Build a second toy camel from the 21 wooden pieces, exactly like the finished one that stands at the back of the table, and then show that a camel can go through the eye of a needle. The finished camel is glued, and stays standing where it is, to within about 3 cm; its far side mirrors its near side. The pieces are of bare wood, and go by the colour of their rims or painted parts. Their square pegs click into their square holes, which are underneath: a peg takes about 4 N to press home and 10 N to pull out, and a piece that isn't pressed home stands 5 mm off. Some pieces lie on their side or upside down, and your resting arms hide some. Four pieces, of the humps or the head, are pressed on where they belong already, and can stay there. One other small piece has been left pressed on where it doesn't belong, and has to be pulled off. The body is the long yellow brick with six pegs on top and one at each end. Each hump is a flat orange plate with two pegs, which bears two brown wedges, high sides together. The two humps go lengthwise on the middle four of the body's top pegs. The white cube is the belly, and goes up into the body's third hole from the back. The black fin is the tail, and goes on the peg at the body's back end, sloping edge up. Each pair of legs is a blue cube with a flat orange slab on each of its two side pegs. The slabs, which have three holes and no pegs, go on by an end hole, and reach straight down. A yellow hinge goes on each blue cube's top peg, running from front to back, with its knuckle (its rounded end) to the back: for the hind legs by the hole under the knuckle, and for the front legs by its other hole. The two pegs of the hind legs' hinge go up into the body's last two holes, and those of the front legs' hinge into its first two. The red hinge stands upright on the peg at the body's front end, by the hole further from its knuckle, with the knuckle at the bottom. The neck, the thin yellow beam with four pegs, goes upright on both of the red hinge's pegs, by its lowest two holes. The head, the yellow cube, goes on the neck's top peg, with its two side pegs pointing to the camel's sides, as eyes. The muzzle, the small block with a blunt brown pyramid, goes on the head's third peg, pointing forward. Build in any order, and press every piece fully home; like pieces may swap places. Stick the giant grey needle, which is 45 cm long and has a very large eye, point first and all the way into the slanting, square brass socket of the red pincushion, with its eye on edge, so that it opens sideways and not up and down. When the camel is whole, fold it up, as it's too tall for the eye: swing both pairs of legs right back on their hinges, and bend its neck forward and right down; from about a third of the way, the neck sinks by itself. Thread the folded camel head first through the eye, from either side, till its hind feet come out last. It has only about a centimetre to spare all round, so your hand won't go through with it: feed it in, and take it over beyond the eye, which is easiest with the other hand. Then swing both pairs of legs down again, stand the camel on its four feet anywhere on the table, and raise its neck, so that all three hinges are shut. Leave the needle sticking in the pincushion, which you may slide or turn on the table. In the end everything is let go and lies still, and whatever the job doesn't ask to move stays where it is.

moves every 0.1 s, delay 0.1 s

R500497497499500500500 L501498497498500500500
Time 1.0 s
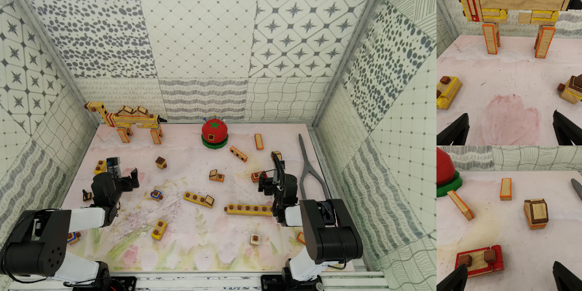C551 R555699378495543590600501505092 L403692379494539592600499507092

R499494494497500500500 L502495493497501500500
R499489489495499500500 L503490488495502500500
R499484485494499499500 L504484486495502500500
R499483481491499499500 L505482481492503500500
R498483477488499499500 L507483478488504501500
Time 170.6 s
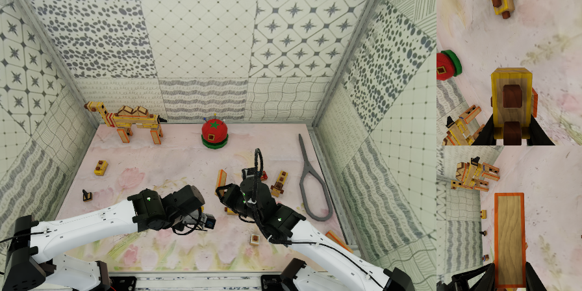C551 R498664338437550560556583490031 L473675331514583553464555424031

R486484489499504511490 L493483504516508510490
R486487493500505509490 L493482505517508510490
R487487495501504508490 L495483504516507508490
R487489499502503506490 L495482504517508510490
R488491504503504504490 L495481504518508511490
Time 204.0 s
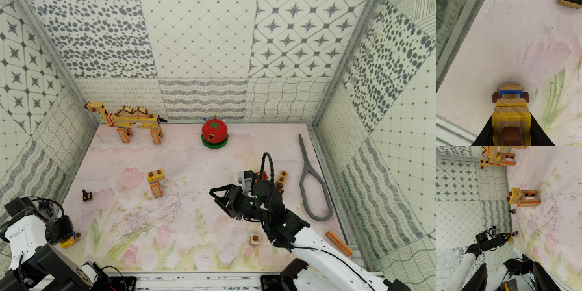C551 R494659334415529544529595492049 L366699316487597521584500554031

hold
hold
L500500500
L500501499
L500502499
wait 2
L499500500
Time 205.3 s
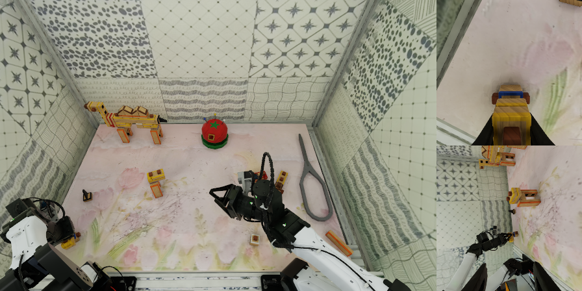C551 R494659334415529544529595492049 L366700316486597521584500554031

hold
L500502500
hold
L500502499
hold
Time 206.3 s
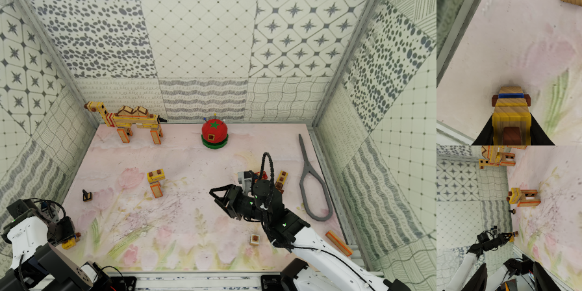C551 R494659334415529544529595492049 L366701316486597521584500554031

L500502500
L500502499
L500502499
L500503500
L500502500
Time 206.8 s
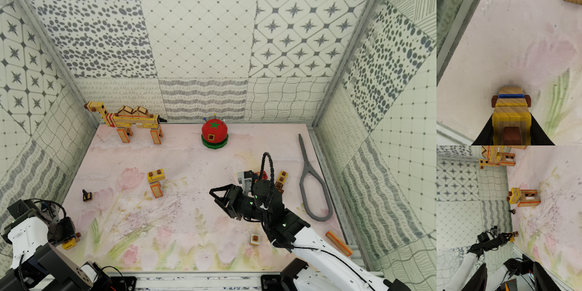C551 R494659334415529544529595492049 L366702316486597522584500554031

L503506496497500498490
L506509493496500497490
L508511491495500496490
L509512490495500495490
L511512489494500494490
L513513487493500493490
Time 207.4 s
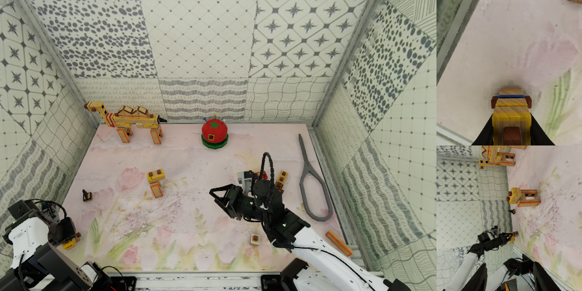C551 R494659334415529544529595492049 L366702316486597522584500554031

L515515486492500493490
L516515484492500492490
L515514485492500493490
L515514485492500492490
L516514485492500492490
L515514485492500492490
L515514485492500493490
L515514485492500493490
L515514485492500492490
L515514485492500492490
L515514485492500493490
R503500504501501498500 L512510489494500494490
R505500508502502496500 L509507492496500496490
R510499514504504493500 L508505493497500496490
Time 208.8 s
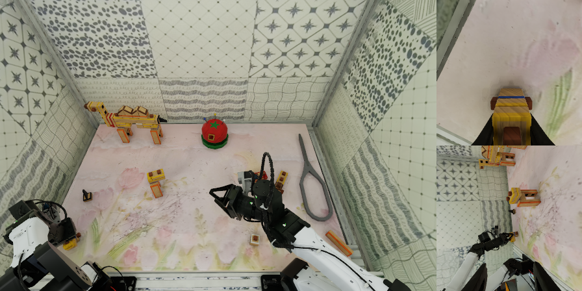C551 R494660334415530544530595492049 L366703316486597521584500553031

R513497519506505490500 L507503494497500497490
R518494525509506487500 L507503494497500497490
R522494528510507484500 L507503493497500497490
R528496530511507480500 L507504493497500497490
R532498530511507476500 L508504493496500497490
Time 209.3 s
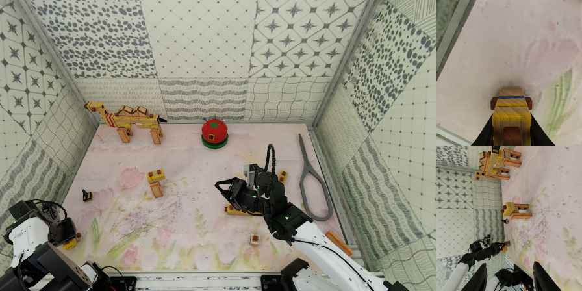C551 R501659342424537553542591496049 L366703316486597521585500553031

R537500528510507474500 L508504493496500497490
R539503526509506473500 L507504493496499497490
R542506523506505471500 L507504493497499496490
R544507521505504471500 L508504493497499496490
R546507517503503470500 L508504493497500496490
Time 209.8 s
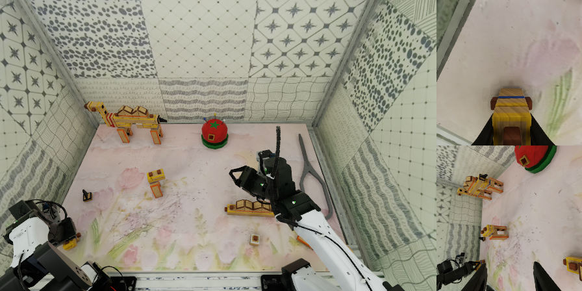C551 R516658353443551564566575500049 L366703316486597521585500553031

R547508514502502470500 L508504493497500496490
R548509510500500470500 L508504493497500496490
R549510507499499470500 L508504494497500496490
R535508503499499477500 L508504494497500496490
R534509500497498477500 L508504494497500496490
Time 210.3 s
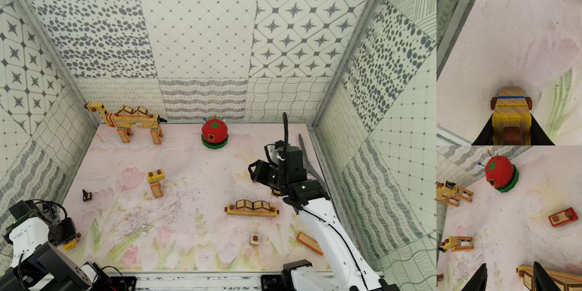C551 R533660359465565567587549498049 L366703316486597521585500553031

R538509500496497477500 L508504493497500496490
R533506501496498481500 L508504494497500496490
R536507499495497480500 L507503494497500497490
R537509495493496478500 L507503495497500497490
R532506496494497482500 L507503495497500497490
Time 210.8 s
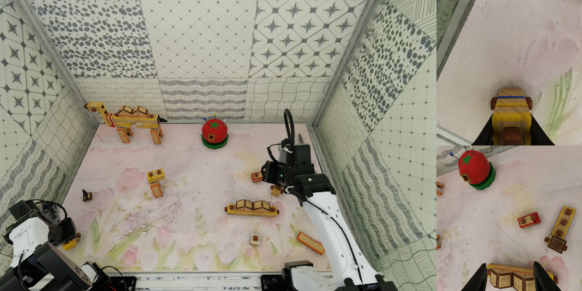C551 R546663359479575563596528498049 L366703316486597521585500553031

R534508494493496481496 L506503494497499497490
R538509491491495480500 L506503494497499497490
R533508493492496484500 L506503494497499497490
R535509490490495483500 L506503494497499497490
R536510487488493482500 L506503494497499497490
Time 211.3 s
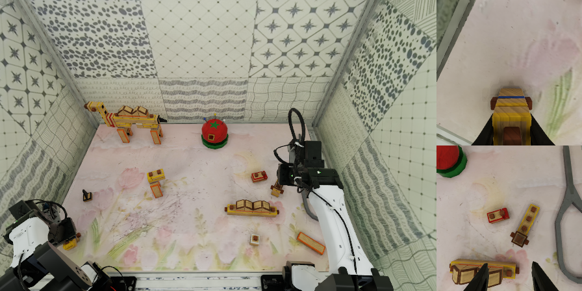C551 R558666357493582557600508500046 L366703316486597521585500553031

R531508488490494485500 L506503494497499497490
R533509485488493485500 L506503494497499497490
R535511481486491484500 L506503494497499497490
R530509484487493487500 L506503494497500497490
R530511481485492487500 L506503495498500497490
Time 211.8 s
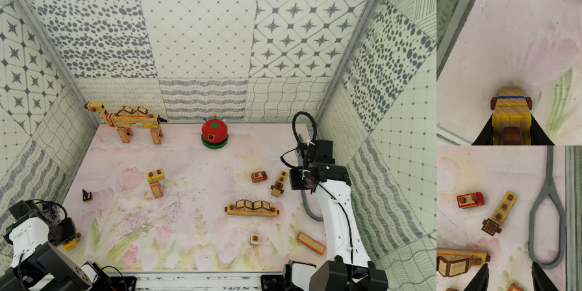C551 R572670352507589545599490505046 L366703316486597521585500553031

R531512478484490487500 L506503495498500497490
R528509480486492489500 L506503495498500497490
R529511477484491490500 L506503495497500497490
R529513474482489490500 L506503495497500497490
R525511477484491492500 L506503495497500497490
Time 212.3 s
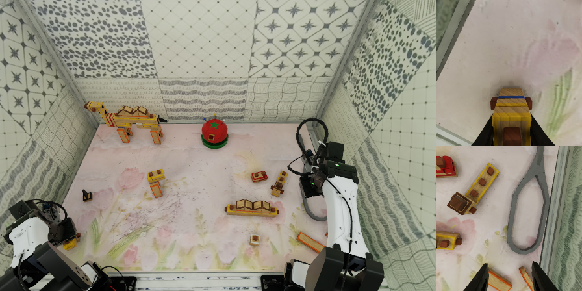C551 R583675346515594532597479516046 L366703316486597521585500553031

R525513474482489493500 L506503495498500497490
R525515470480488494500 L506503495498500497490
R522513473482490496500 L506503495498500497490
R521516469481489497500 L505503495498500498490
R520518466480488498500 L505503495497500498490
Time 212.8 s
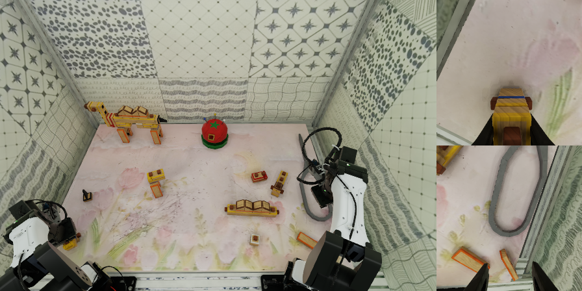C551 R593679338520596517592476530046 L366703316486597521585500553031

R516517468481489499500 L505503495498500498490
R515522464479488501500 L505503495498500497490
R514525460477487502500 L506503495498500497490
R510522464480489503500 L506503495498500497490
R508523462479489505500 L506503496498500498490
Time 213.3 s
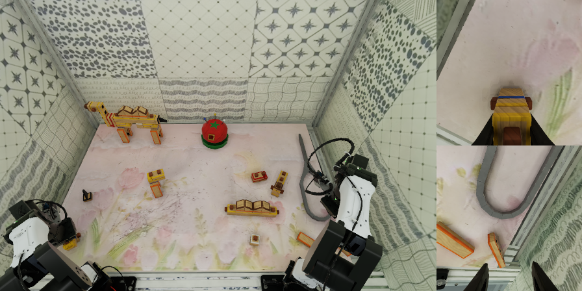C551 R602685328522597502588479544046 L366703316486597521585500553031

R508523461479488506500 L505503495498500498490
R505519466482491506500 L505503495498500498490
R502520468483491506500 L505503495498500498490
R500519472486491506500 L505503495498500498490
R500519472487493506500 L505503495498500498490
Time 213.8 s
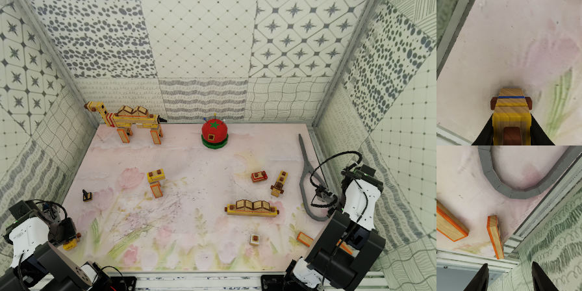C551 R606692320520597489583489555046 L366703316486597521585500553031

R499520476489495506500 L505503496498500498490
R498518483491496505500 L505503496498500498490
R497517486492497505500 L505503496498500498490
R497515487493498504500 L505503496498500498490
R497513487494499504500 L505503496498500498490
